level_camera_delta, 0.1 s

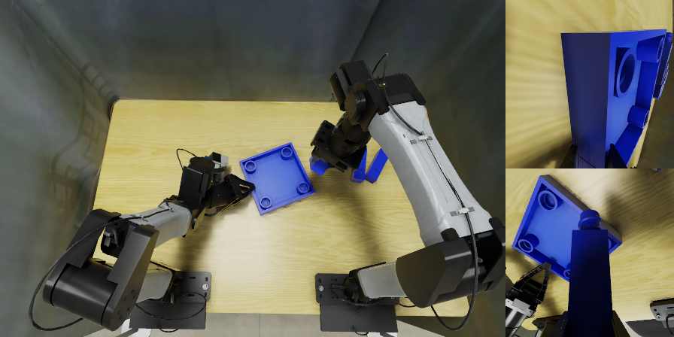R 152 602 229, -22 97 -6, 85 16 -50, 29. L -12 758 210, 74 60 32, 56 -80 21, 23. Camera 781, 0 94 33, 100 0 0

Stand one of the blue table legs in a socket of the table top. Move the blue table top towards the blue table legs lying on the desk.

R464498487479513512471 L497514494497499503499
